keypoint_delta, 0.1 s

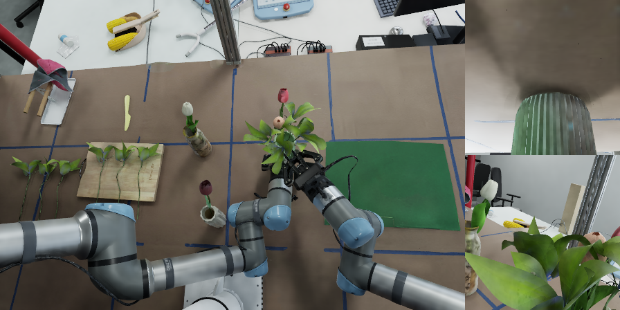R 43 873 308, -47 32 82, 80 -24 56, 22. L 34 1027 372, 12 50 86, -99 1 13, 72. Camera 1093, -14 93 33, 99 15 0

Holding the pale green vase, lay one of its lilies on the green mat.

R488509523504500502497503497 L500500500540499495459500505
